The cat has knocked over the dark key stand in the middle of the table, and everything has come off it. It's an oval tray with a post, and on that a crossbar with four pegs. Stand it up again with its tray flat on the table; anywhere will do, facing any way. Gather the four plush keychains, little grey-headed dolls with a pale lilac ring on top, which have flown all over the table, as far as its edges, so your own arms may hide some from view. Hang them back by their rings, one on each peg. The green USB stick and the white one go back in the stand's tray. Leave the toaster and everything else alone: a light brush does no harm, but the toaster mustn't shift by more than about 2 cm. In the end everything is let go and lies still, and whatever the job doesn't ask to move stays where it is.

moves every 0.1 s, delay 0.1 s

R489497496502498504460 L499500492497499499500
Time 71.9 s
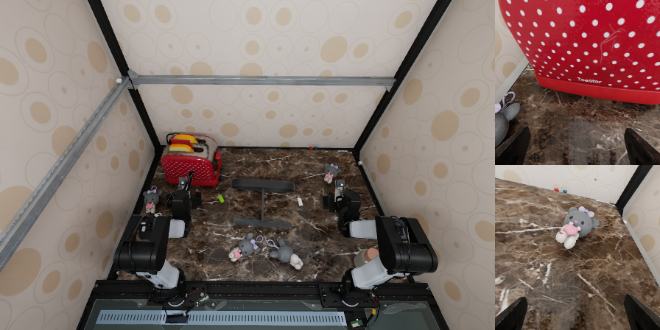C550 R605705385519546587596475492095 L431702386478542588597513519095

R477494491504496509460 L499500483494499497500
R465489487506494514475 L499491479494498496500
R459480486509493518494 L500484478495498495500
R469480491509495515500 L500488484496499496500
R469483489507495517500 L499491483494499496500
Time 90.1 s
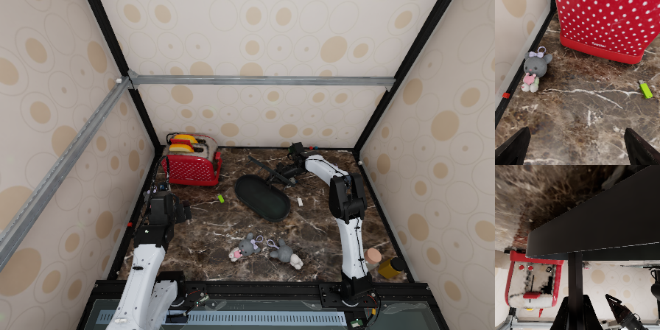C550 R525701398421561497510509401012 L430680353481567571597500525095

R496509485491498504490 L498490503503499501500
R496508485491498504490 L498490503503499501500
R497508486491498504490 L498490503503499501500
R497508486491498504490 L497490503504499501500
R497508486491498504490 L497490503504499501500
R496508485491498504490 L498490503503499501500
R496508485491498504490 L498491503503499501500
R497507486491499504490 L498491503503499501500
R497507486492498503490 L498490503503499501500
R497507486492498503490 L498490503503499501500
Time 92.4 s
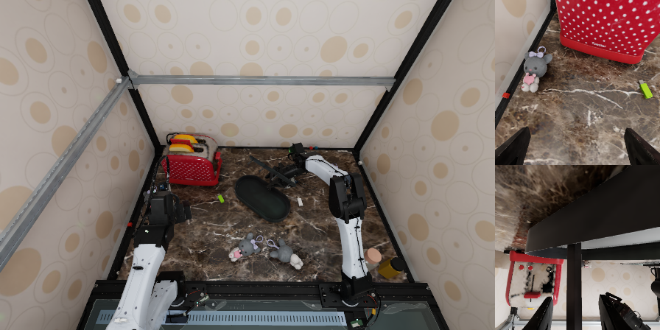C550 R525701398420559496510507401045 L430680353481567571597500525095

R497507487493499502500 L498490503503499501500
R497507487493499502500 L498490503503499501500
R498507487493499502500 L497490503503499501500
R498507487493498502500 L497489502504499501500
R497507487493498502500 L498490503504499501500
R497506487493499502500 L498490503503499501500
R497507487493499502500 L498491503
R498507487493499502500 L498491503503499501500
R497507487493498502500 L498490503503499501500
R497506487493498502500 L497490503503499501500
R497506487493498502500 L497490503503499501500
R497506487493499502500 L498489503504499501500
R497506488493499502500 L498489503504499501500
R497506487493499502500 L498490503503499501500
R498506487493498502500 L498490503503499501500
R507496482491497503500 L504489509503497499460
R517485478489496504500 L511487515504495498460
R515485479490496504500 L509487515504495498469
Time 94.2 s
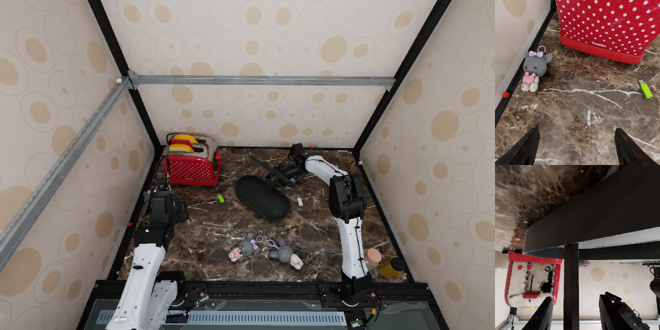C550 R525701397419559494511505401046 L432680353481568571597500525066

R520479485493498504500 L514490517503492497489
R523478488494498504500 L519495519502490496494
R520477489495498504500 L522494519502491496500
R518483485496498504500 L522497518501489496500
R516495478496498504500 L522501516500487496500
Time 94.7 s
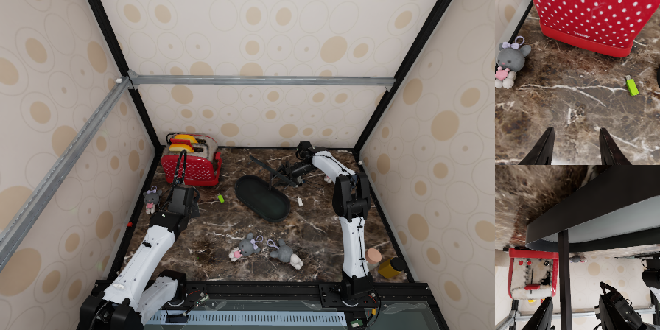C550 R533696396419558492512503401046 L442685359483574565596499527045

R514502472495498503500 L524500517500487497500
R515500470496499503500 L527504517499487498500
R515496474498499504500 L526505517499487499500
R516494476500499504500 L526506516499487500500
R510492483513491506500 L525507517500487501500
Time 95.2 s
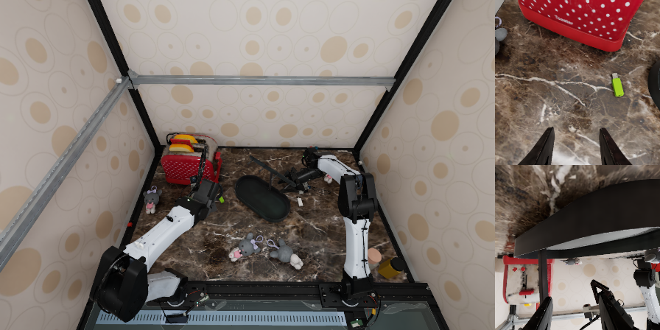C550 R539700389419558489513499401046 L456692365480579558594498535045

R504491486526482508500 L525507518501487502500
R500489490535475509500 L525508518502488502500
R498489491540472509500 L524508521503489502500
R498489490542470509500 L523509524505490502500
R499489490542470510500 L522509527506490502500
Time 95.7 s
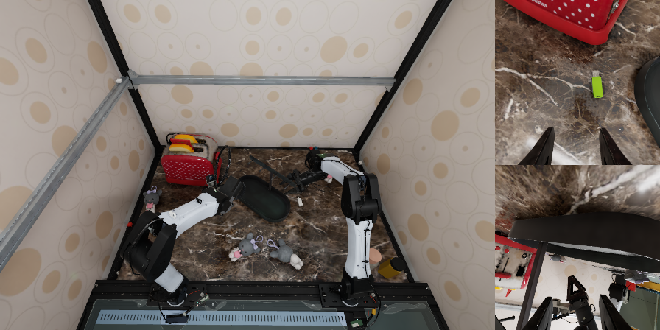C550 R542701388419558490534532411046 L469699371474581553590500543045

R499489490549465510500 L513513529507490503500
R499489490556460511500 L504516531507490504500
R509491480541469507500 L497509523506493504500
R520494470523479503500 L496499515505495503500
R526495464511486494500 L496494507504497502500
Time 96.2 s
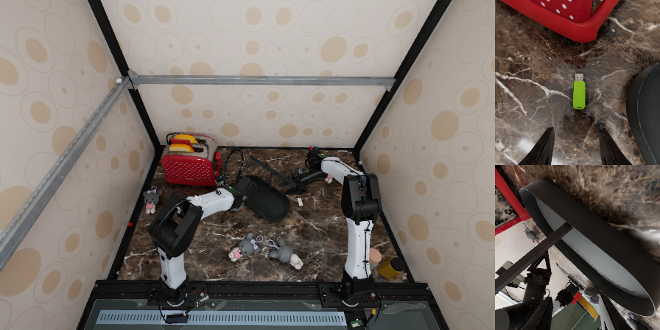C550 R542701387419558490556572460046 L475709378469579552587502549045

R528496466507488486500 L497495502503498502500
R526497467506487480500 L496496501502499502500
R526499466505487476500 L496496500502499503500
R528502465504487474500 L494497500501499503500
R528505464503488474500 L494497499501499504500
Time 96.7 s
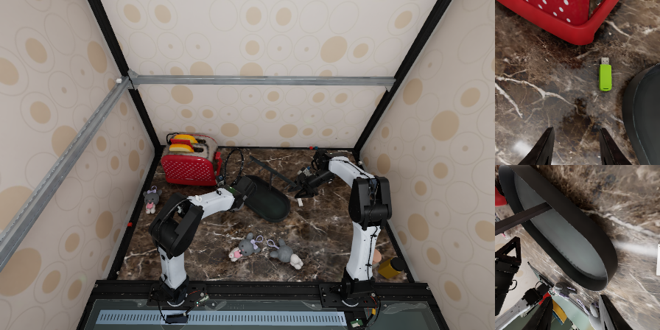C550 R553700380433574489574564479046 L476709380470579554587499550045

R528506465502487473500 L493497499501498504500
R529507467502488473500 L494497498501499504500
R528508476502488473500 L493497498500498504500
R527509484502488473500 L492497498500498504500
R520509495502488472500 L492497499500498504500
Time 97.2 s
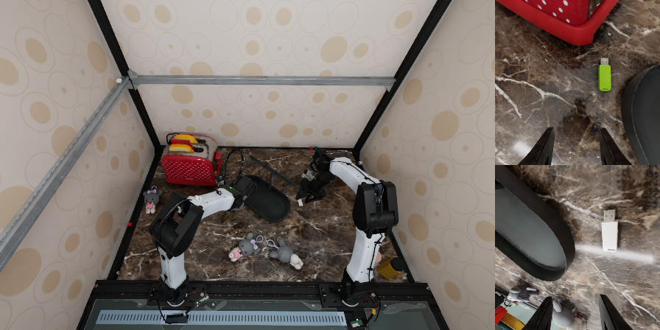C550 R562703375462592489593538495046 L476709380470578554587499550045

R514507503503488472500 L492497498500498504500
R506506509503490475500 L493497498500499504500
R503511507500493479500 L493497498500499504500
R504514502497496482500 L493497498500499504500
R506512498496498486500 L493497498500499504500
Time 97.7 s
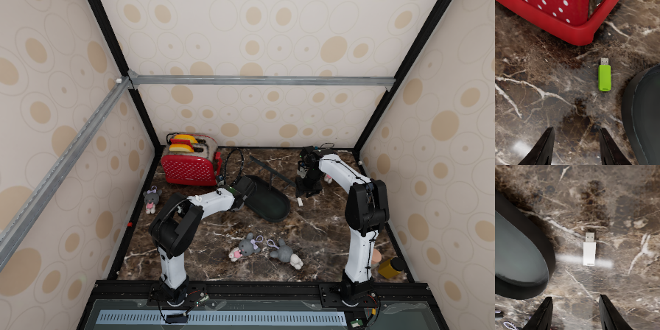C550 R563703381490599496599510510046 L476709380470578554587499550045

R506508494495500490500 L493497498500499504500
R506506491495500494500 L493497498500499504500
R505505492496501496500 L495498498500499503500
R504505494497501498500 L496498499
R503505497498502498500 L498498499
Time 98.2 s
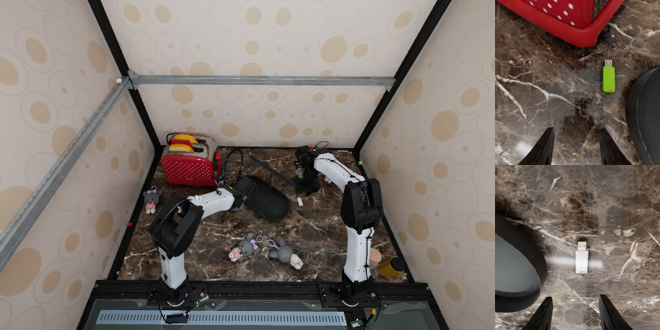C550 R564704383498600498599502511046 L475708379467578554586502550045

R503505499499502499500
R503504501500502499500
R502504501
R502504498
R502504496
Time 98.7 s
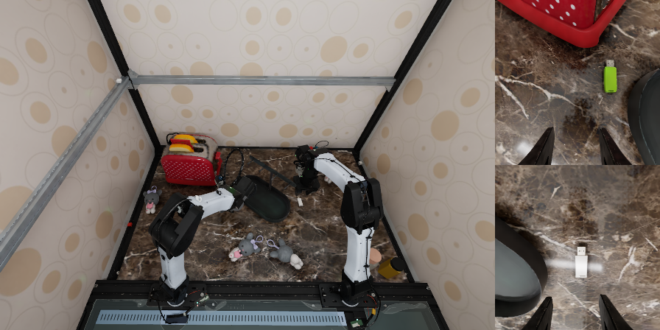C550 R564704385498600501599502511046 L475708379467577554586502550045

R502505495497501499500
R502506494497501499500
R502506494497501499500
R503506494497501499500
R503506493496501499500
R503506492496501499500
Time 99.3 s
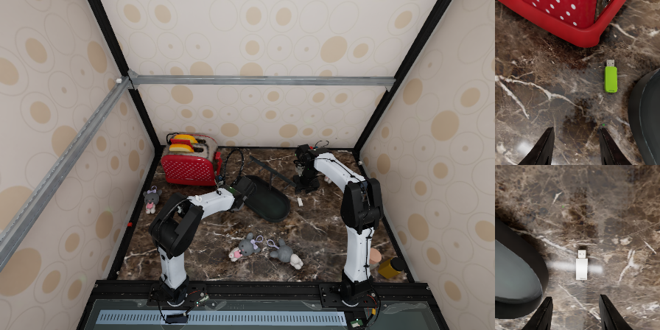C550 R564704386498600502599502511046 L474708379466578554586503550045

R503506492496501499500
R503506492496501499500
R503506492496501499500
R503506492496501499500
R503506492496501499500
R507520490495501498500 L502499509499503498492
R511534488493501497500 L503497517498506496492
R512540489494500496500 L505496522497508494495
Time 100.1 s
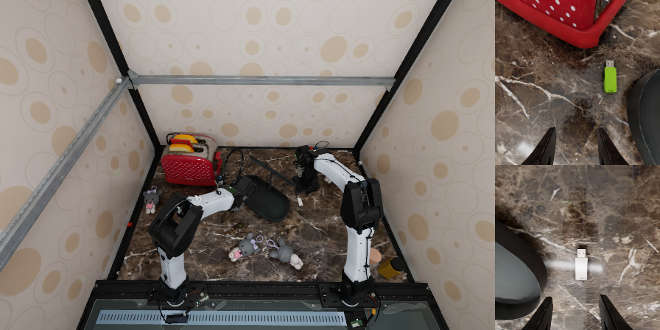C550 R564706384498600499599502511046 L474708379467578554587503550039

R508539497497500497500 L508496529492513491500
R504535502 L511498532488518490500
R501529505 L513503534485522489500
R501526504 L513512531483524490500
R501517504 L514521523483523491500
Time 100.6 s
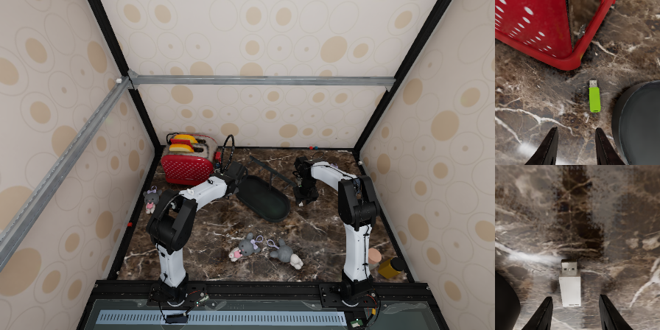C550 R567720381501600494600499510046 L473703391480584551592498539037

R501510504 L514526517485520492500
R497502506503499501500 L514530515490515493500
R494497508504499502500 L513531515495511494500
R493496509505499503500 L511526514498507494500
R494496509504499503500 L510522517501505495500
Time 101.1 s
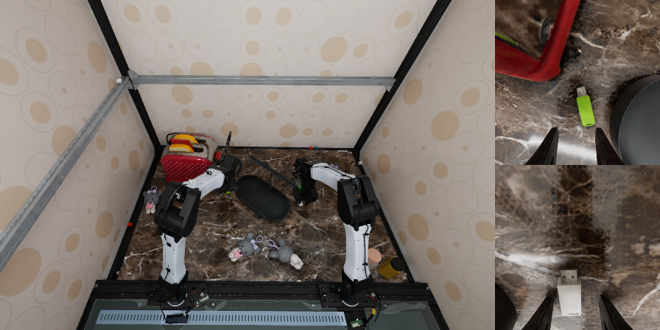C550 R567721381501600494600499510046 L475711397492591542597497524037

R494496509504498503500 L509520517501504495500
R494496509505498503500 L507521516501503496500
R494496509505499502500 L506521515500502496500
R494496509505499502500 L506517514500502496500
R494496509504499503500 L506512512500502496500
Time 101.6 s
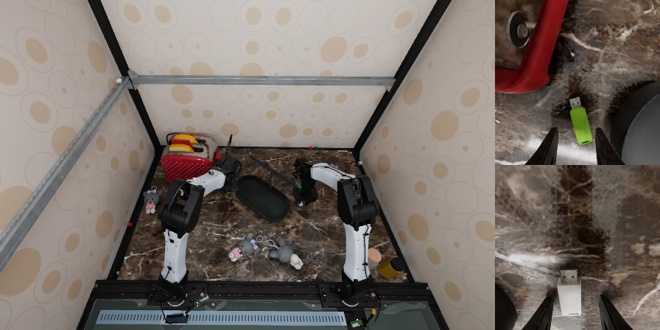C550 R567721381501600494600499510046 L476716400494591542597496522037

R494496509504499503500 L507508511501502496500
R494496509504498503500 L507507508501502496500
R494496509505499502500 L507509505500502496500
R494496509505499502500 L507511502499502497500
R494496509504499502500 L506512500498502497500
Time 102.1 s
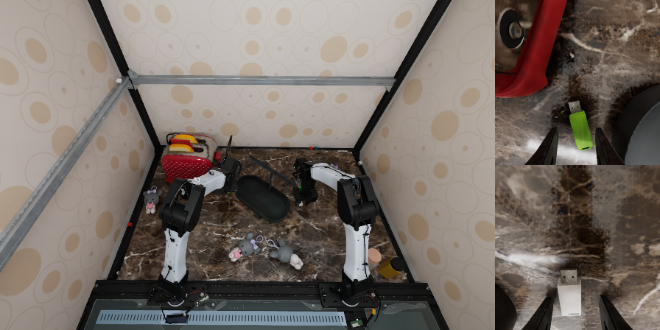C550 R567721381501600494600499510046 L476717400494590542597496522037

R494496509504499503500 L506512500498502497500
R494496509504499503500 L506512500498502497500
R494496509504498503500 L506512500498502497500
R494496509504498502500 L506512500498502497500
R494496509504499502500 L505512499498501498500
R494496509505499502500 L504510499
R494496509504499503500 L502506499
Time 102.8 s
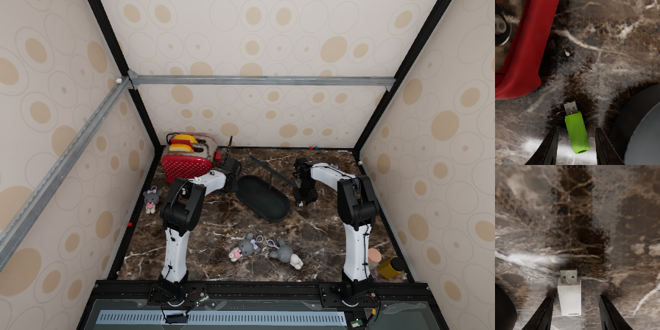C550 R567721381501600494600499510046 L477719400496591541598495521037

R494496509504499503500 L502503500
R494496509504498503500 L502503500
R494496509504499502500 L502503500
R494496509504499502500 L501503500
R494496509504499502500 L501503500
R495496506503499502500 L501503500
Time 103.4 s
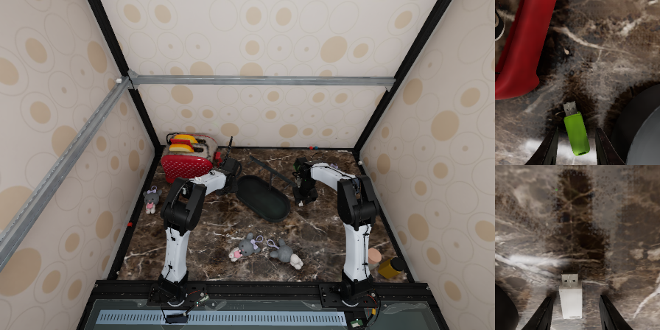C550 R567722382501600496600500510046 L477719400496591541598495521037

R495496505503498502500 L501503499
R495496505502498502500 L501503499
R495496504502499502500 L501502499
R495496503 L501503499
R496496503 L501503499
R496496503 L501503499
R496496503 L501503499
R496496503 L501503499
R496496503 L500502499
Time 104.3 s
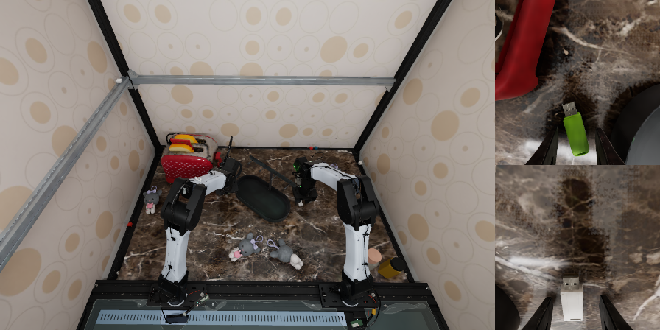C550 R566722383500600497600500510046 L477720400496591541598494521037

R496496503
R497496503
R497496502
R497496502
R497496502
R498496502
R498496503
R498496502
R498496502
R498496502
R498496502
R498496502501499501493 L500500500500500500493
R499496502501499501493 L500500500500500500493
R499496503501499501486 L501500500500500500486
R499496503501499500486 L500500500500500500486
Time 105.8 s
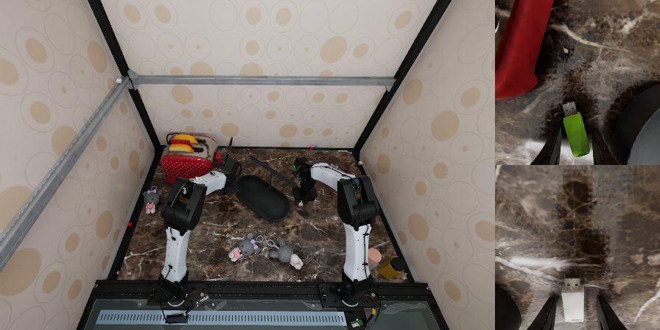C550 R566722383500600497600500510037 L477720400496591541598495521028

R499497502501499500486 L500500500500500500486
R500498501501499500486 L500500500500500500489
R500498500501500500486 L500500500500500500490
R500498500501500500489 L500500500500500500494
R500498500500500500490 L500500500500500500494
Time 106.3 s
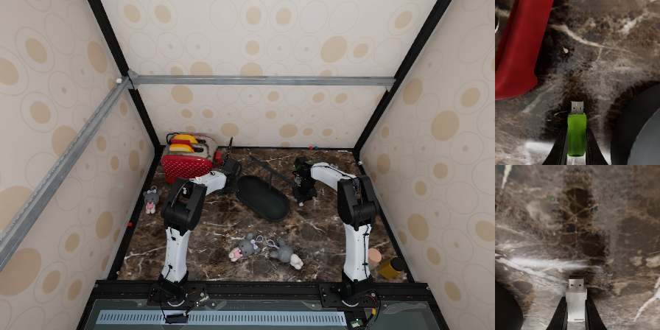C550 R566721383499600498599501510017 L477720400496591541598495521017

R501498500500500500494 L500500500500500500494
R501498500500500500494
R500498500500500500494
hold
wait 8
L504482498501500500490
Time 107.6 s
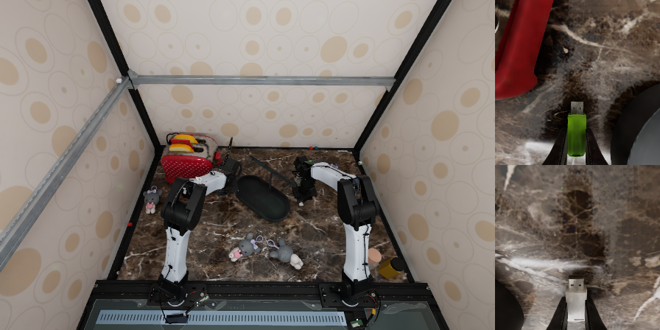C550 R566721384499600498599501510017 L477720400496591541598495521017

L507463496502500500490
L504462482
L502461470501499500490
L499467472
L501470471504500498490
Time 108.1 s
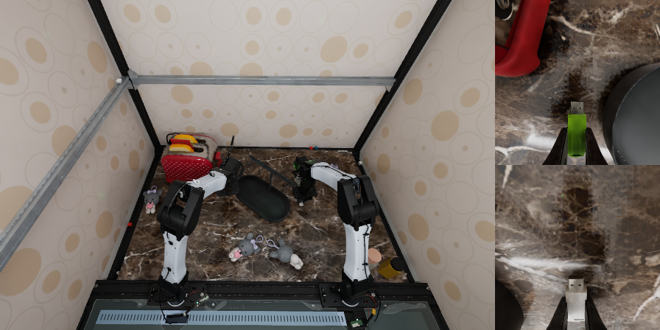C550 R566721383499600498599501510017 L479714394497592540598494520017

L505470471506502495490
L522459485511506491490
L540445506516509487490
L547456527517510486490
L544472537516509487490
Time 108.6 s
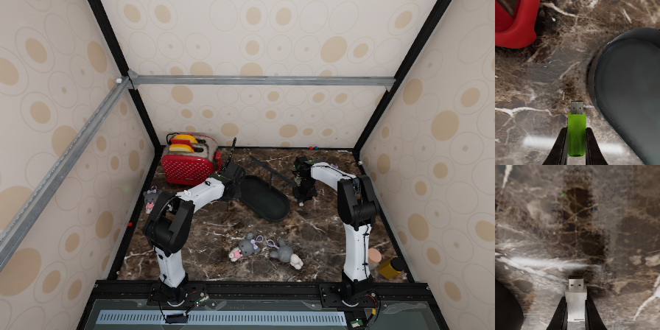C550 R566721383499600498599501510017 L485705385506589545598487513017

L540485542514509489490
L530504537511508491490
L521515530509507493490
L520510528509504494490
L520505528509501495490
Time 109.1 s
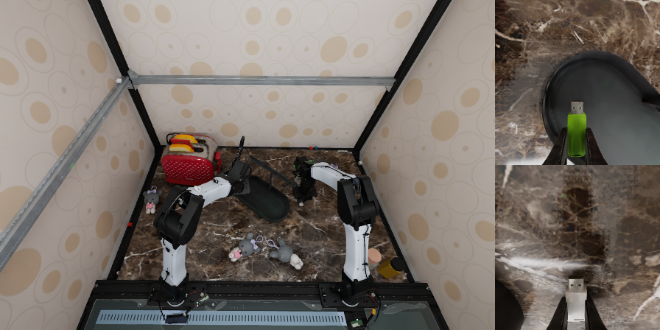C550 R566721383499600498599501510017 L496708395519583552597476503017

L516499524508500496490
L514495523508500496490
L513490524508499496490
L513491523508499497490
L511493521507499497490
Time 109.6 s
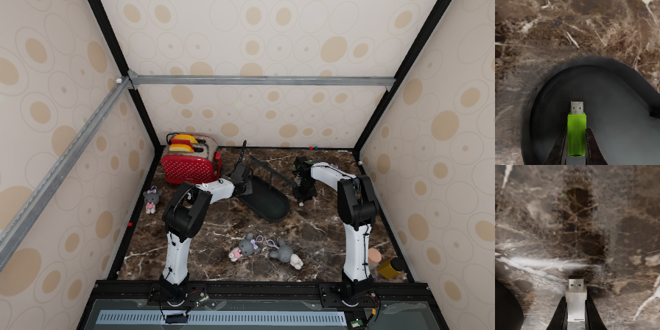C550 R566721383499600498599501510017 L499715400521582554597474501017

L509492516506499498490
L507489515505499498490
L507485514506499498490
L506486511505499498490
L504490507503499499490
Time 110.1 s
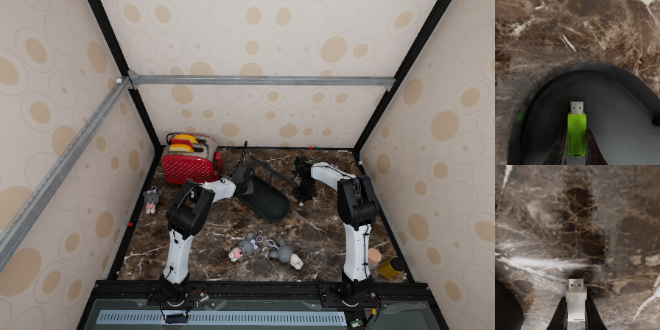C550 R566721383499600498599501510017 L500717401521581555596474501017

L504492505
L503494503502500500490
L502494502
L502494502
L501494503
L501494503
L501494503
L501495503
L501494503
L501494503
L501494503
L501495503
L501495503
L501495503
L501495503
L501494503
L501495503501499500520
L501495503501499500520
L501495503501499500515
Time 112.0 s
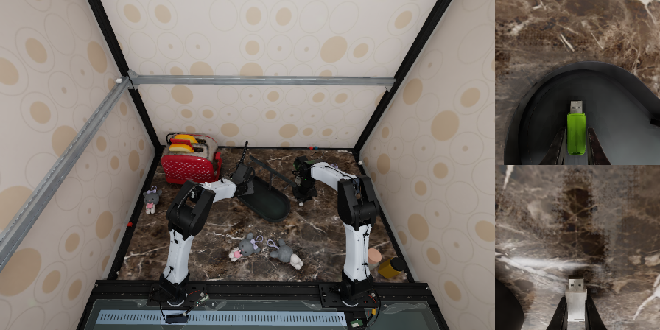C550 R566721383499600498599501510017 L501717401521581555597474501028

L501495503
L500495503
L501495503
L501495503
L501495503
L501495503
L501495503
L501495503
L500497501
